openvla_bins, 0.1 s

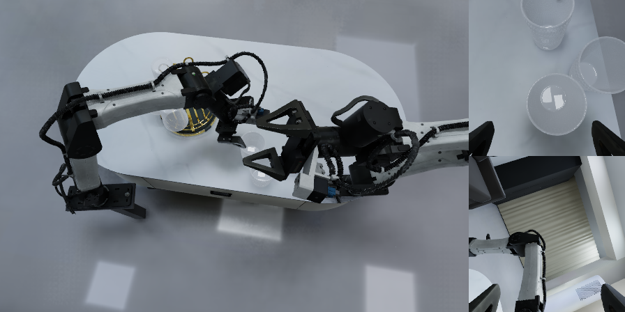R 37 -20 462, -96 4 -27, 19 -62 -76, 94. L 37 -73 785, 56 42 72, -30 91 -29, 93. Camera 854, -2 -35 -94

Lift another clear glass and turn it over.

128 128 128 128 128 128 255 129 129 130 127 128 130 255
